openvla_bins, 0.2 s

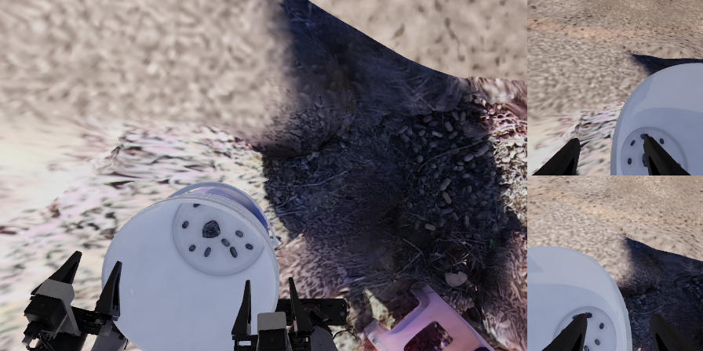R 9 166 539, -5 -91 41, 100 -6 -1, 60. L -252 134 549, 23 -87 44, 97 26 1, 60. Camera 948, 1 7 -100

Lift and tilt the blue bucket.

130 131 141 125 129 136 165 129 126 142 125 127 128 166
